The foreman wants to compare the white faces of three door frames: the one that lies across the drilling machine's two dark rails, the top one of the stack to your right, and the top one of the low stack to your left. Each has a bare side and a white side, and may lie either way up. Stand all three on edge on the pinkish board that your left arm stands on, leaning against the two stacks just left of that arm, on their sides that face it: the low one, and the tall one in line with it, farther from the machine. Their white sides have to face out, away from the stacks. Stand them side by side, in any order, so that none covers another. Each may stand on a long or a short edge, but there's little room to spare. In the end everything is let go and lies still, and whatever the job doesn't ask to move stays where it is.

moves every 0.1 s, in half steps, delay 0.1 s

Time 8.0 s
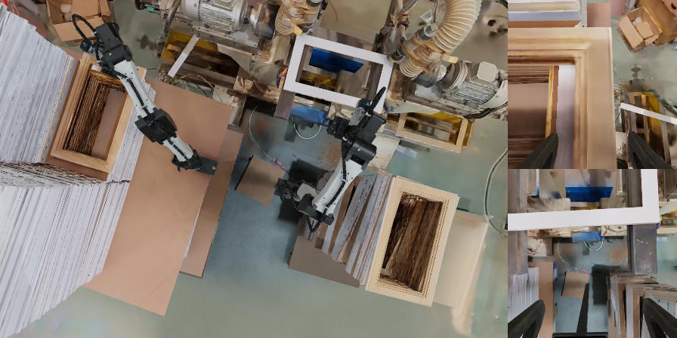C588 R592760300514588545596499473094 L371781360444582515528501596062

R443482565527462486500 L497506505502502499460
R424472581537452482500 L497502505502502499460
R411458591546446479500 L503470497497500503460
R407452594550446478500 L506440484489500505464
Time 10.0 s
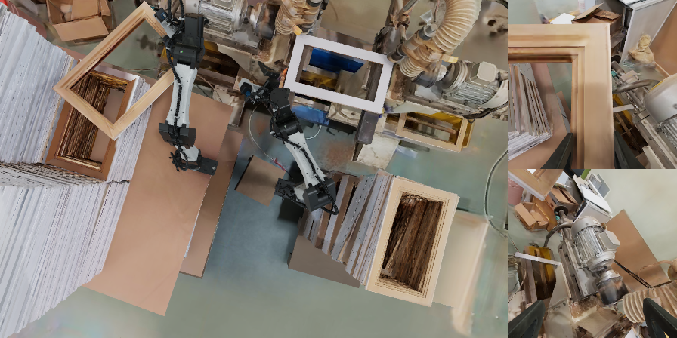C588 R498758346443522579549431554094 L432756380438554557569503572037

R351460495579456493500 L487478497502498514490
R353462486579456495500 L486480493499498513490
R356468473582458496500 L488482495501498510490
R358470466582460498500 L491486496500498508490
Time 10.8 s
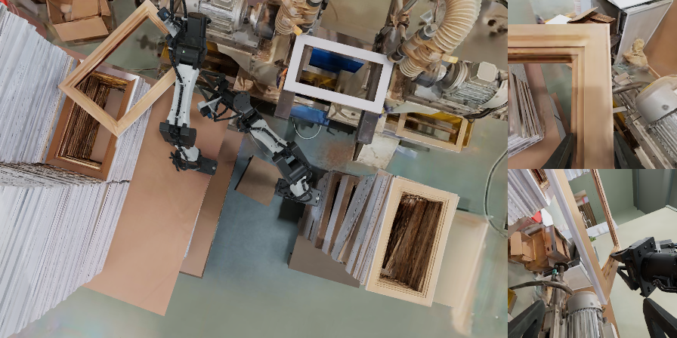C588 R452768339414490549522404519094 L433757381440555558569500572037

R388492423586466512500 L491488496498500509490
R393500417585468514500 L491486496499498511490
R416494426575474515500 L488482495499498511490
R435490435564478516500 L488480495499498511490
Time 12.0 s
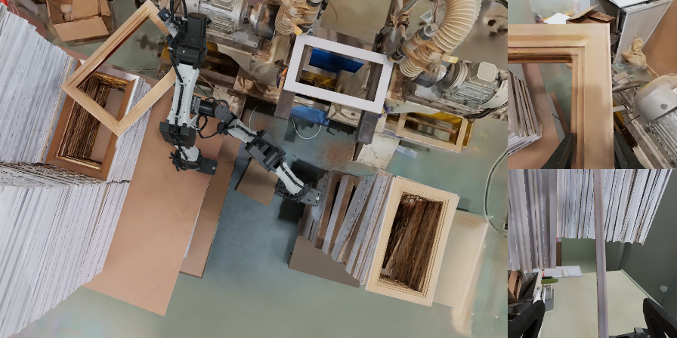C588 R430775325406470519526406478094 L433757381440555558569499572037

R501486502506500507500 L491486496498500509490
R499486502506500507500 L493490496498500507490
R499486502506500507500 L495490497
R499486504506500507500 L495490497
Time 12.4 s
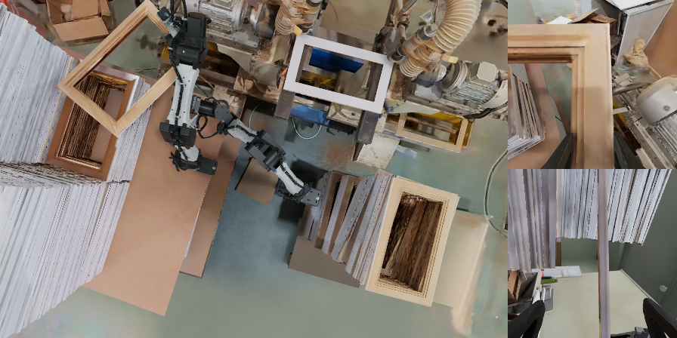C588 R430775325407470518526406478094 L432756381438553558569502572037

R499486504505500505500 L495490497
R501488504505500505500 L495492497
R501490504505500505500 L495492497
R499490502505500505500 L495494497
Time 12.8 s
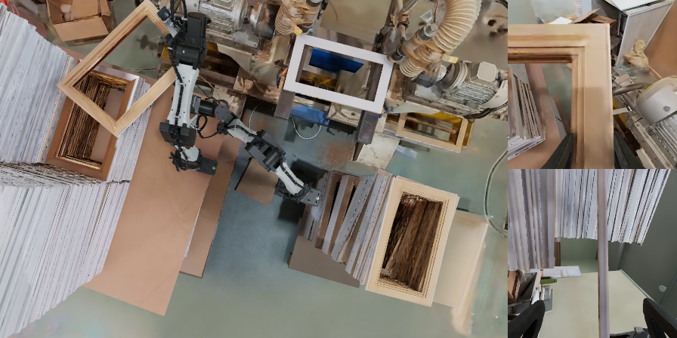C588 R430774325407469518526406478094 L432756381438553558569502572037

R499490502505500505500 L497494497
R499490502505500505500 L497494497
R501490504505500505500 L497494497
R501490504505500505500 L497494497
R501492502504500505500 L497494497
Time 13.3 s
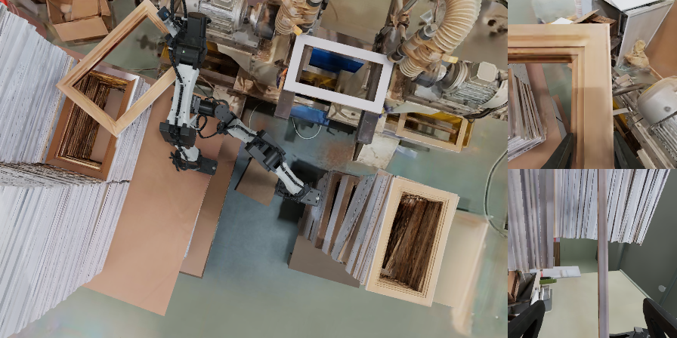C588 R430773325407469518527406477094 L432756381438553558569502572037

R499496502 L497496497
R499496502
R499496504
R499498504
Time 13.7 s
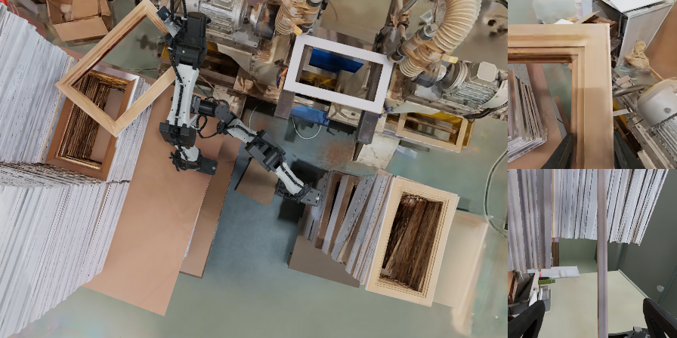C588 R430773325407468518528407477094 L432755381437552558569503572037

R499498504
R499498504
R499500504
R499498504
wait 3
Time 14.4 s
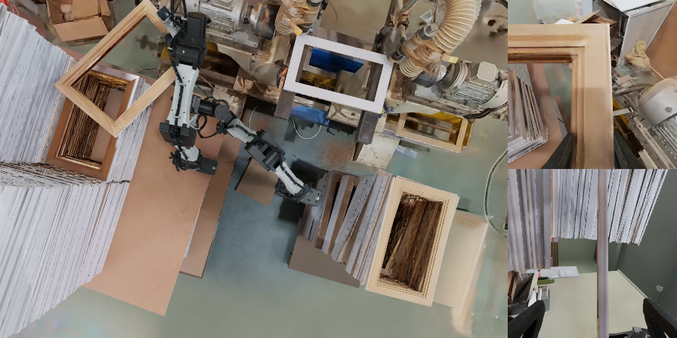C588 R430773325407468518528407476094 L432755381437552557569503572037

R472480510500504500476
R442464516498508501476
R426462518495508497487
R422482517492508494500
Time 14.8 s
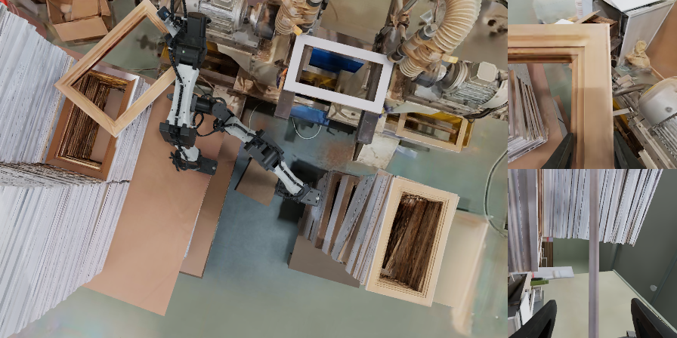C588 R424764326409462516533410472071 L432755381437552557569503572037

R431512521487508489500
R439532529486508485500
R456538529486508485500
R466530522486506487500
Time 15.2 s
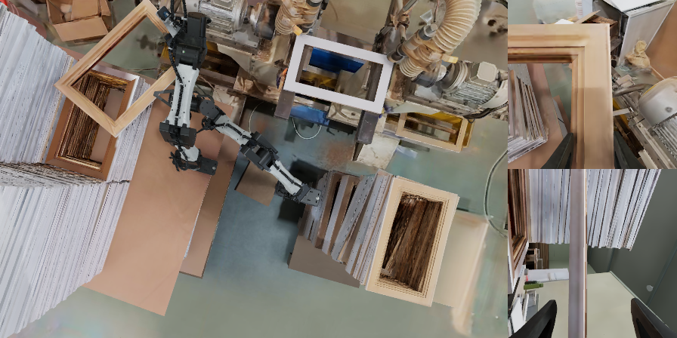C588 R415762327409463516532409473071 L432755381437552557569503572037

R480522512489504491500
R488514503492504494500
R490514501494504493500
R492516502494504493500
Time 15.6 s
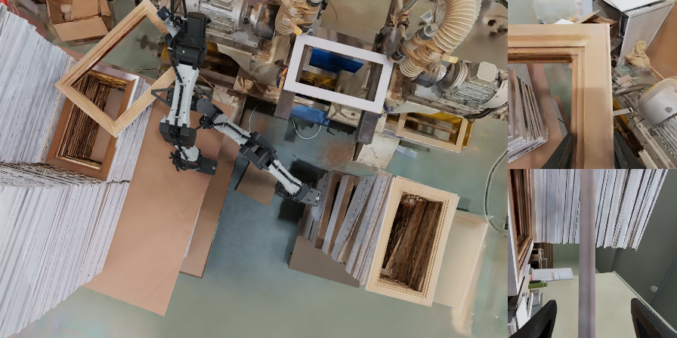C588 R414762328408465517531408474071 L432755381437552558569503572037

R492514502494504493500
R492514502495504495500
R492514502495504495500
R492514502495504495500
R492514502495504495500
R492514502495504495500
R492514502495504495500
R495512504495504495500
R497510505495502497500
R501506504
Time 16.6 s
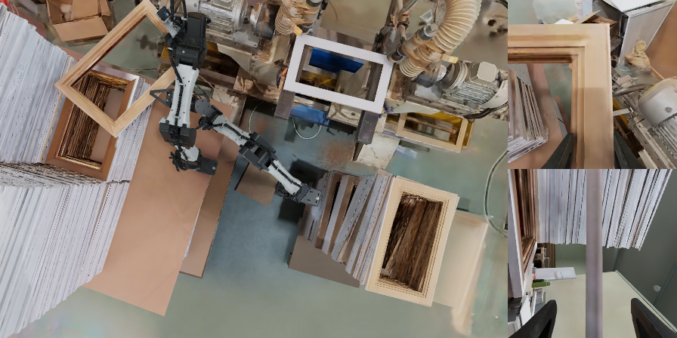C588 R413764327408467518529407476071 L432755381437552558569503572037

R503502503
hold
hold
hold
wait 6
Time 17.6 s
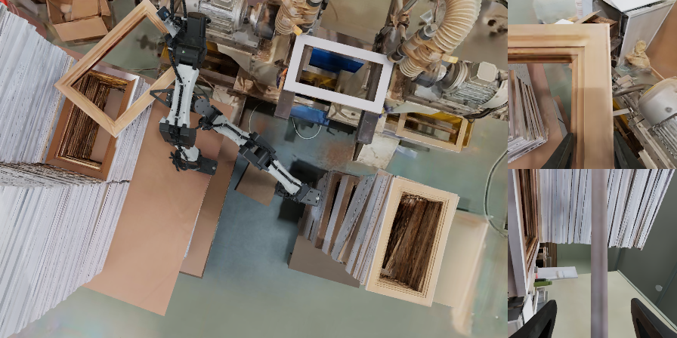C588 R413765327407467519528407476071 L432755381437552558569503572037

hold
hold
R500496500500500500460
R500496500500500500460
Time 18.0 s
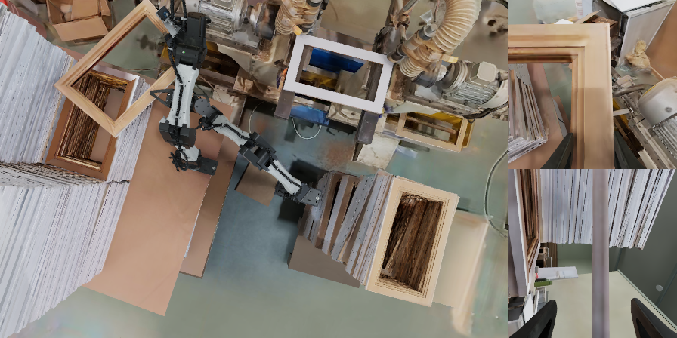C588 R413765327407467519528407476053 L432755381437552558569503572037

R500496500500500500460
R500496500500500500468
R500496500500500500477
R498502501499500498490
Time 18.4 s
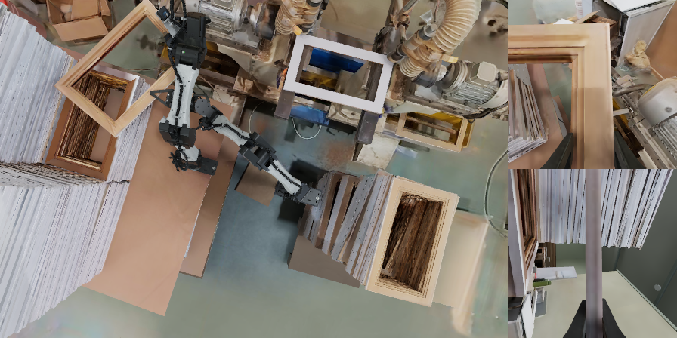C588 R413764327408466518529407476012 L432755381437553558569503572037

R501502502499500498490
R499502502499500498490
R498502501 L500500500500500500540
L500500500500500500540
L502502501501500498538
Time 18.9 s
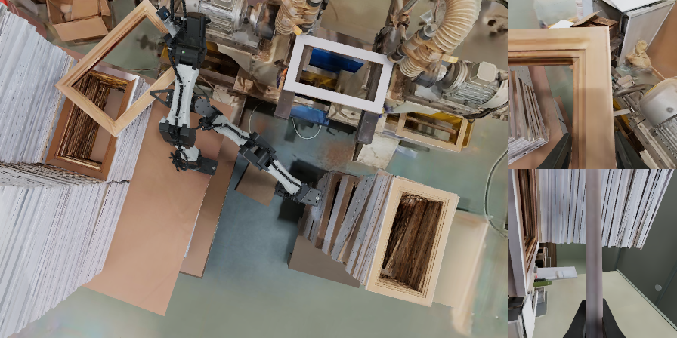C588 R413766328407469519526406478012 L431755380436551557569505573058

R507472494508500508490 L510510508504502491506
R512442491517502518490 L514518513503502487500
R515428488521500523490 L516522514503502487500
R515426488523500523490 L517522516504502484500
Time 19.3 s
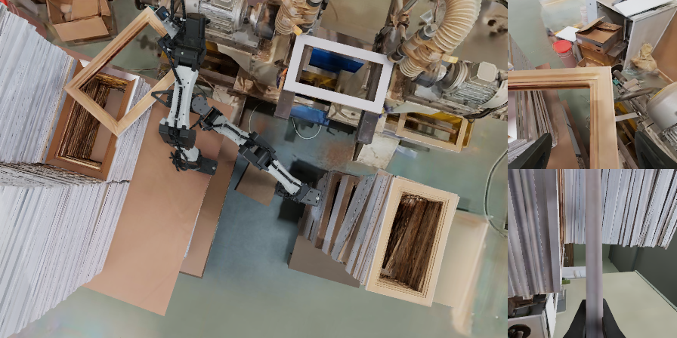C588 R411774329404479521518403486012 L429752379433549556567509573079

R516426489523502523490 L517522518504504484500
R515426488523500523490 L530510502504502484515
R515426488523500523490 L540496487505500486515
R523390479521492532490 L553472473505500486508
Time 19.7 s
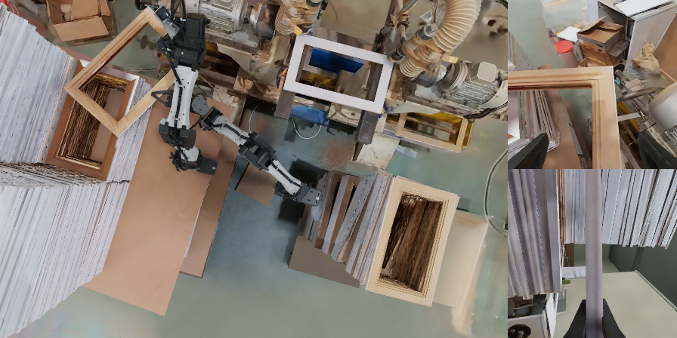C588 R411774329404479521518403486012 L429752377431549554567512574093

R533356470519484538490 L568450469508500483500
R550322464513474548490 L577436456517504479500
R566288459513468557490 L579446447520506476500
R575278465505466557490 L588470449523510471500
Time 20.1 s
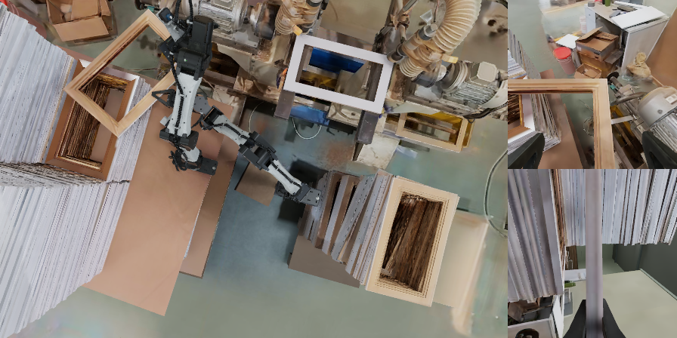C588 R412773329404478518522402498012 L438736369434544561569504572093

R582274467501464556490 L591460446534514466500
R589274470494462553490 L590440442547516458500
R594272470491460552490 L585430440553518452500
R596268472489460551490 L583436440553520450500
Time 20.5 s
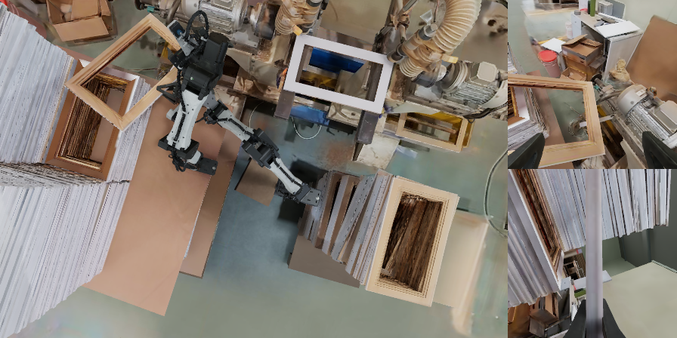C588 R418769333404475515528406521012 L449726359443539572575490565093

R600268473488460549490 L586446450551522451500
R602274472485460545490 L590454457548524450500
R604282472485460543490 L588454459548524448500
R604290472484460540490 L584454457545526444500
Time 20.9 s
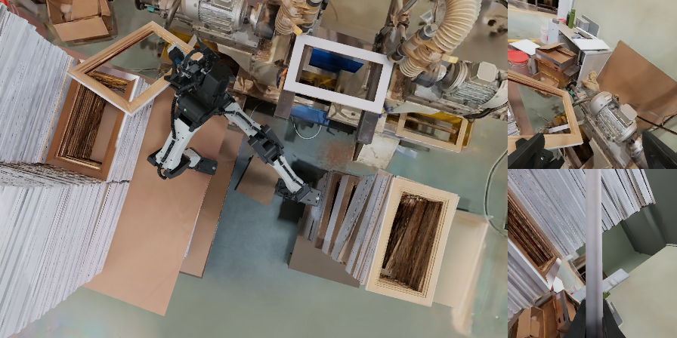C588 R428759341405470511531421553012 L458712343459524588579461547093

R604298470483462538490 L577452454544526440500
R603306468482462534490 L566454453541526439500
R603310468482464534490 L558456453539524438500
R604310463484464531490 L543464459534522435500
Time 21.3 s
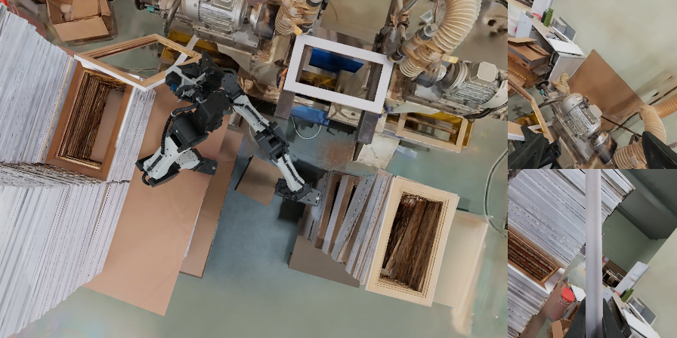C588 R438753346406467509528440575012 L462704333472512595575441530093

R604312462486466531490 L534470464532522433500
R603314453491466529490 L514478475529520432500
R603316445495468528490 L505484482527518431500
R597322436503472526490 L495484491527514431500
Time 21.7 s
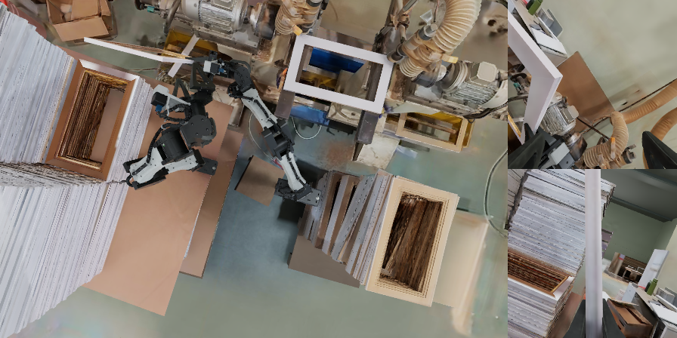C588 R450746352407465506518467593012 L456699323478502597557419515093

R593330429509474525490 L495486497529514430500
R566356437515482523490 L498486509530508434500
R541384445517490518490 L505484519532504435500
R522406452521494515490 L510482528535500439500
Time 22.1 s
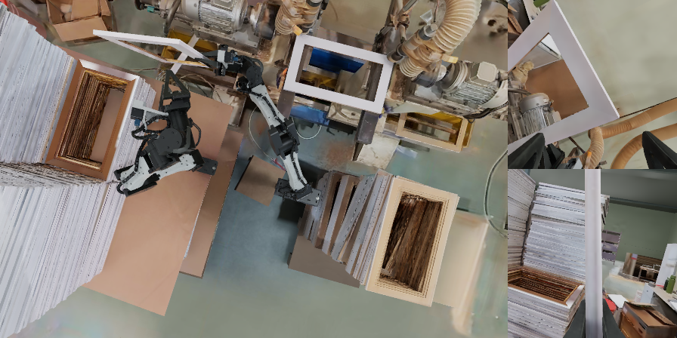C588 R458739352407462502511478597012 L444697319470496595531405506093

R515418457520496511490 L508482531540498440500
R514426461519498509490 L502478531544498440500
R511432466519498509490 L498474530551498443500
R510440468517498508490 L494474531554496446500
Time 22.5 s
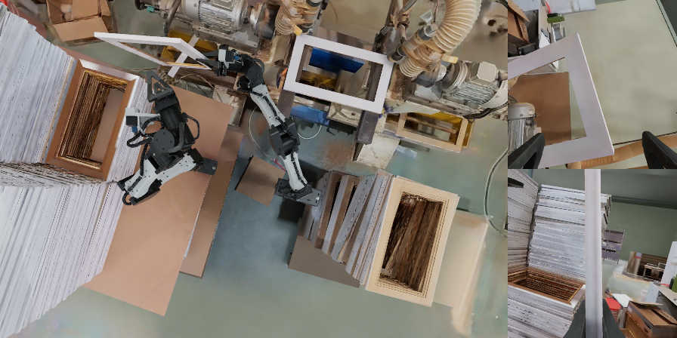C588 R458740351407463500508480598012 L436697319454492588511401497093

R507446471514498507490 L492476533557494449500
R507444473514500507490 L514478536544506465500
R510442475515500508490 L535480538532518481500
R510440475515502510490 L551484542523526492500
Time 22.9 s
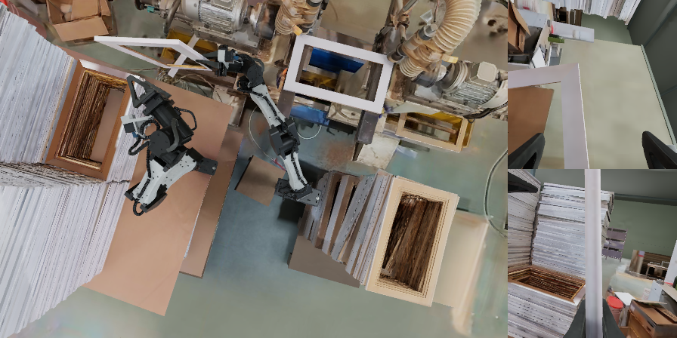C588 R458741351406465499506480598012 L427696317437489576493402479093

R512438474517502510490 L553486544518526497500
R512438476517502510490 L554488546516526500500
R512438474517502510490 L556490545515526500500
R512436476518502512490 L556492547513526503500
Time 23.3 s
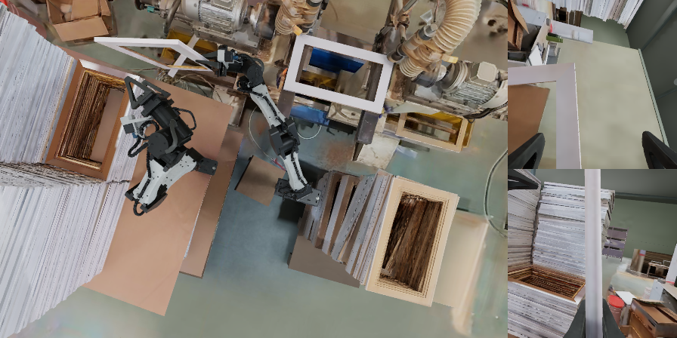C588 R457741351406466498505481598012 L427695317436488576491403477093

R512436476518502512490 L556492547513526503500
R512436476518502512490 L556492547513526503500
R512434476518504512490 L556492547511526503500
R512434476518504512490 L556494547511526503500
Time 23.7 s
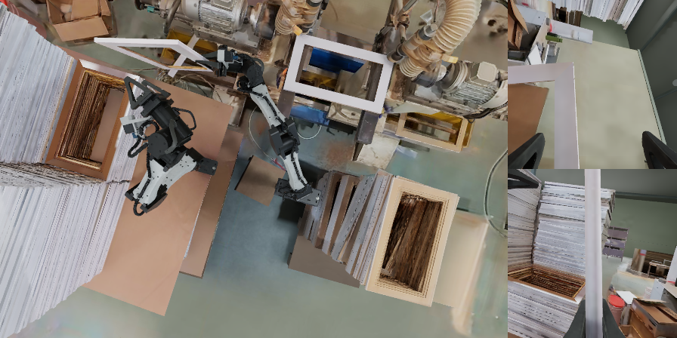C588 R457741351406466498505481598012 L426695317436488576490403477093

R512434476518504512490 L556494547511526503500
R512434476518504512490 L556494547511526503500
R512434476518504512490 L556494547511526503500
R512436476518504512490 L556494547511526503500
R512436476518502512490 L556492547512526505500
R511440478516502512490 L551492542510524506500
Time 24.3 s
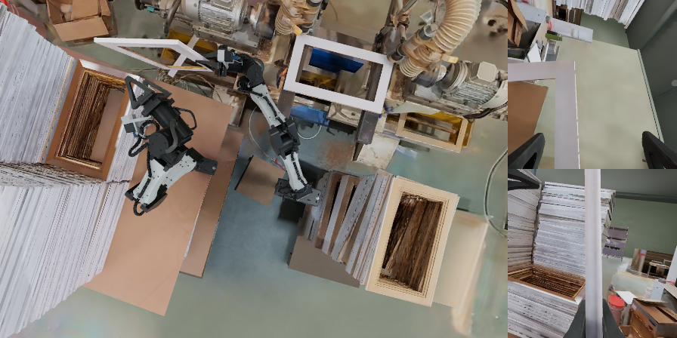C588 R458741350406466498505480598012 L428695318437488577489404476093

R509448481515502510490 L539490531508520506500
R508454483513504511490 L528486519509518504500
R508454483513504511490 L523486515509516502500
R508454483513502511490 L523486515509516502500
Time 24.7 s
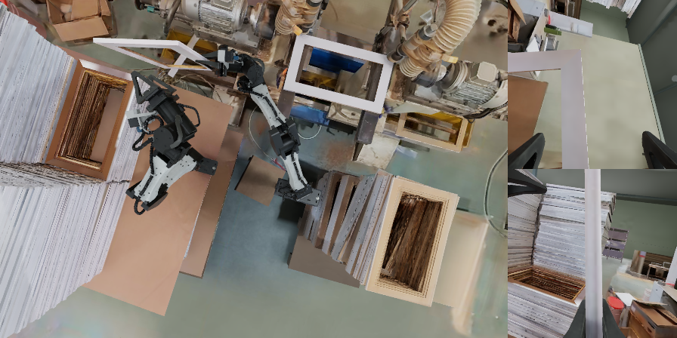C588 R458739350406465498505479598012 L431696321440487579489404476093

R508454483513504511490 L522486513507516502500
R508454483513504511490 L522486513507514504500
R508454483513504511490 L522486513505514505500
R508454485513504511490 L522488513505514505500
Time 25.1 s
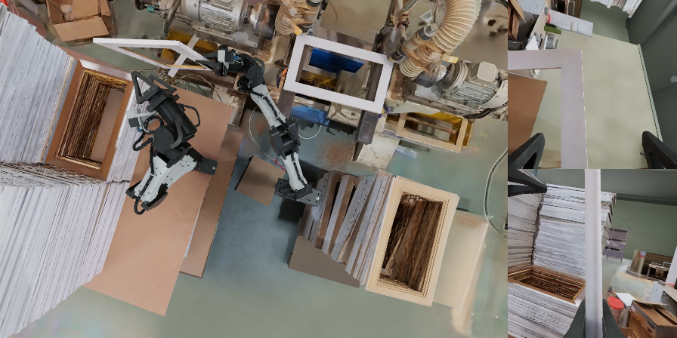C588 R458739350406465498505479598012 L431696321440486579488404475093

R508454485513502509490 L520488513505514505500
R508458485511502509490 L520488513505514505500
R507460488511504509490 L520488513505514505500
R507464488510504508490 L520488513506514507500
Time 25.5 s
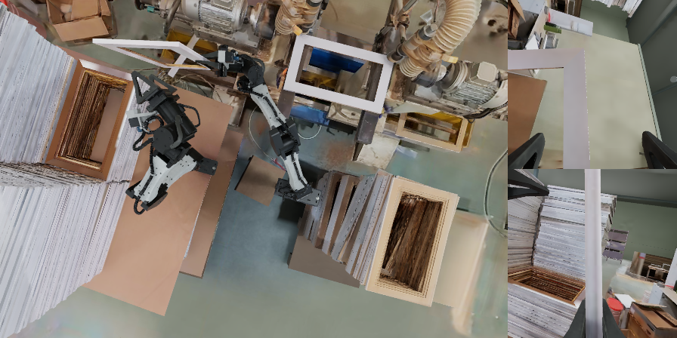C588 R458738349407465497505478597012 L431696321441486579488404475093

R508466490508504508490 L520488513506514507500
R506468490508504508490 L518490512505512505500
R506472492508504508490 L515490510504510505500
R505476495506502507490 L515492510504510505500
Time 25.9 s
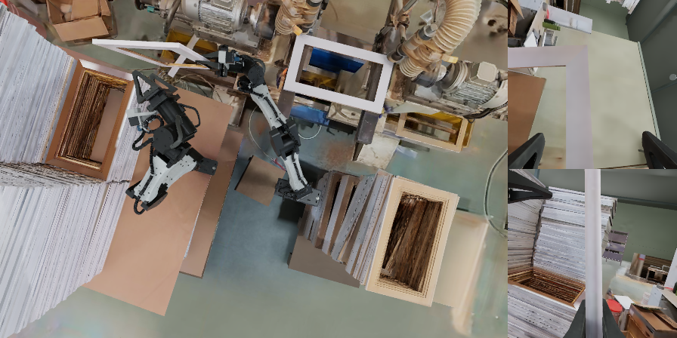C588 R458736348407464497506476597012 L432695321442485580488404474093

R505476495506502507490 L515492510504510505500
R505476495506504507490 L515492510504508505500
R505476495506504507490 L513492509504508505500
R505478495506504507490 L513492509504508505500
R505478495506504507490 L513492509504508505500
R505478495506504507490 L513492509504508505500
R505478495506504507490 L515492508504508505500
R505478495506504507490 L515492508504508505500
R505478495506502507490 L513492509504508505500
R503484497505502505490 L513492509504508505500
R502490499 L513492509504508505500
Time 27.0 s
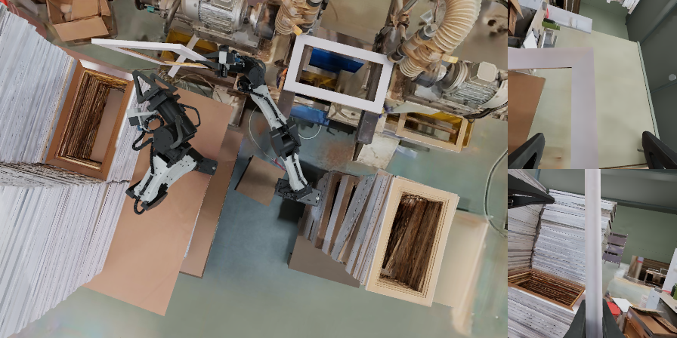C588 R459734348408462497507474596012 L432695321442485580488404474093

R501494502 L513492509504508505500
R501494502 L513492509504508505500
R501496502 L513492509504508505500
R501494502 L513492509501508504500
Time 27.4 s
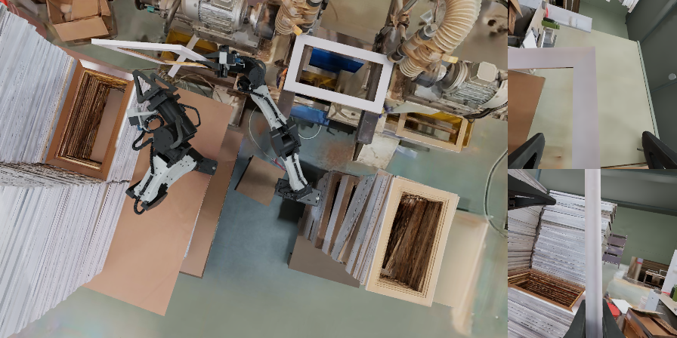C588 R459734348408462497507474596012 L432695322443484581488404473093

R501496502 L510494506501506504500
R501496502 L507496504
R501496502 L502498501
R501496502
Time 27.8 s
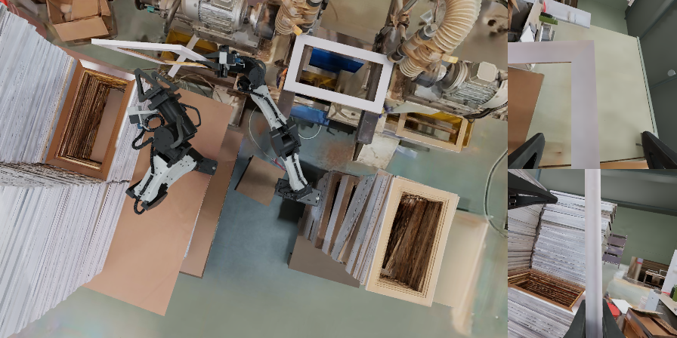C588 R459734348408462497507474596012 L433694322445483582489404473093

R501496502
R501496502
R501496502 L492506539496504499487
R501496502 L484514579491506496487
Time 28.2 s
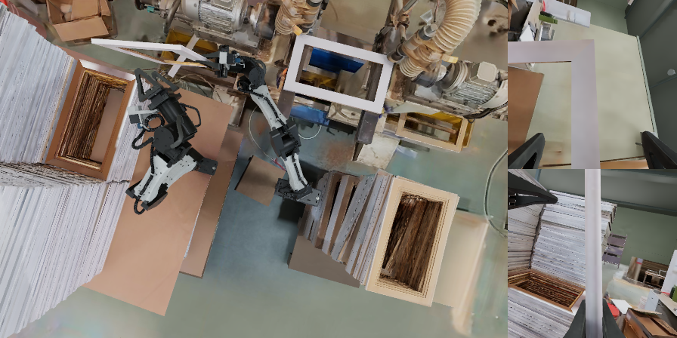C588 R459734348408462497507474596012 L433694323446482582488405472088

L484510593490508494492
L503512595492518494500
R499504502 L512504574496520493500
R499504502 L501486549504516491500
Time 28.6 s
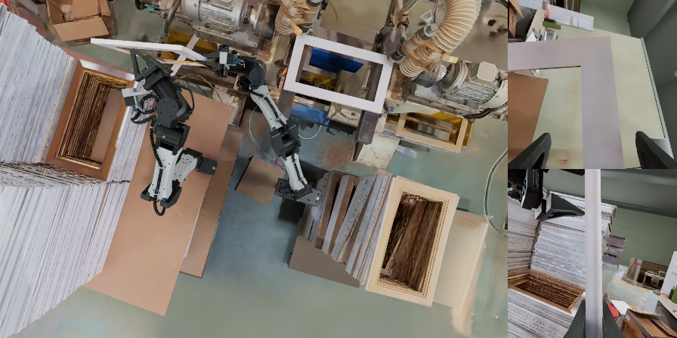C588 R459733347408461496508473596012 L430697340445488583490402480081

R499504502 L494472522510508491500
L494476510509506494500
L494478493509500494500
L490478486509496495500
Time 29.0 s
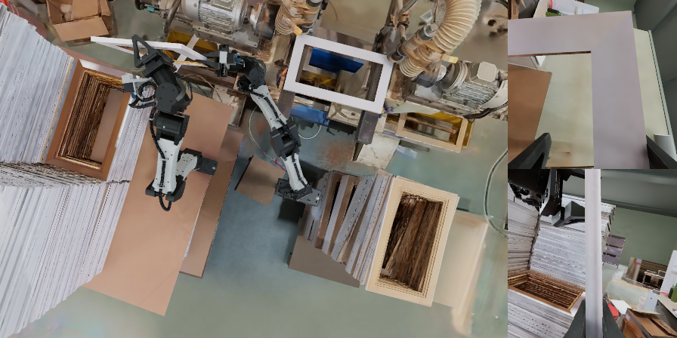C588 R459733348408461497508474596012 L430697345448489585488403480081

L489480484509496495500
L489480484509496495500
L489480484509496495500
L489480484509496495500
L489480484509496495500
L489480484509496495500
L489480484509496495500
L492482486507496496500
R498506501 L492484488507496496500
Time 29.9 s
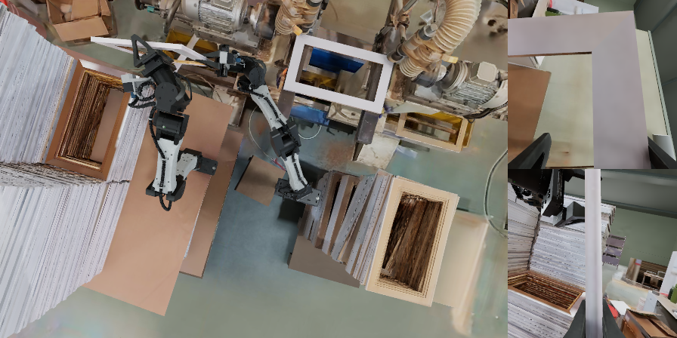C588 R459732348408461497508473596012 L430696344448488584487403479081

R499508502 L495488491505496496500
R497510503 L496492493
R497508503 L496494493
R497510503 L496494495
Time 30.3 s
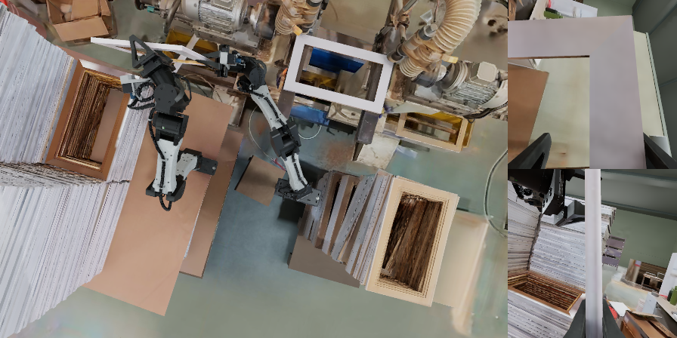C588 R459732347408460497508472596012 L429695343447488584487404477081

R497510503 L499494496
R497510503 L499496496
R497508503 L499496496
R497510503 L499496496
R497510503 L499496496
R497510503 L499496496
R497510503 L499496496
R497508503 L499496496
R497508503
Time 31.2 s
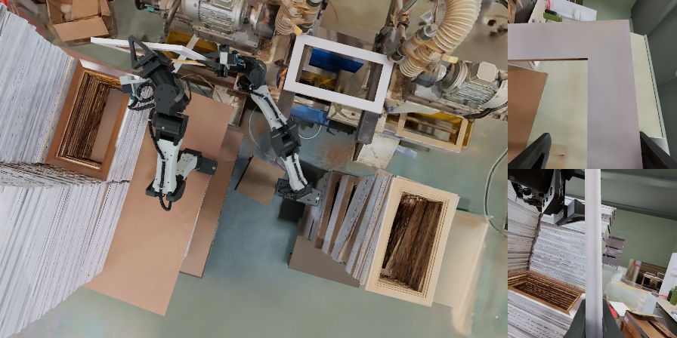C588 R459732347408460497508472596012 L429694343446487583487404476081

R497508503
R497508503
R497510503
R497508503 L504484491504504501500
R497508503 L506470484507506504500
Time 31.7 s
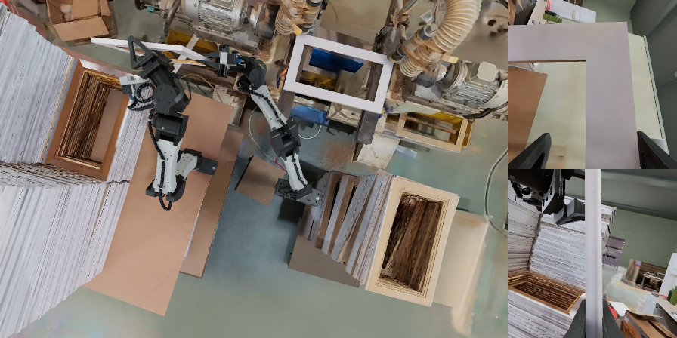C588 R459732347408460497508472596012 L428694343445487583486404476081

R497508503 L505472482507506504500
R497508505 L507478486504504505500
R499508504 L509494494
R499508504 L507504504495502505500
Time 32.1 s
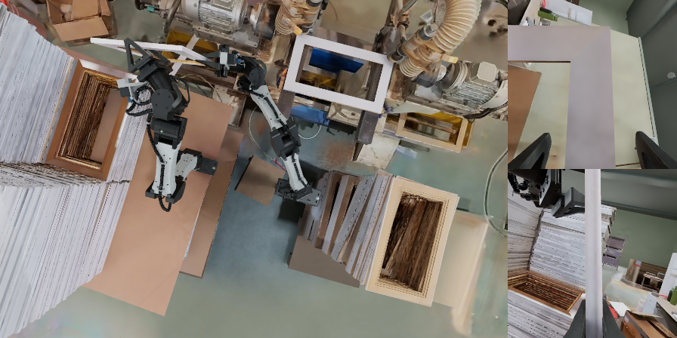C588 R459732347408461496508472596012 L428690340446483582485405471081

R497508505 L506510507495500504500
R497508505 L506510507493500504500
R497508505 L506510507493500504500
R497508505 L504510507493500506500
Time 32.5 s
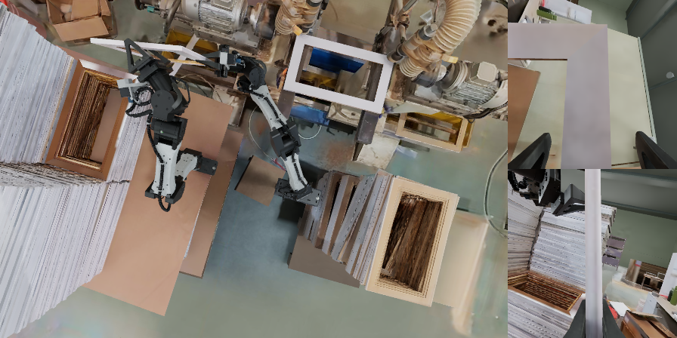C588 R459732347408461496508472596012 L428690339446483582485405471081

R499508504 L504510507493500506500
R499508504 L504510507493500506500
R499508504 L506510509493500506500
R497508505 L504510507493500506500
R499508504 L506510509493502506500
R499508504 L506510509493502506500
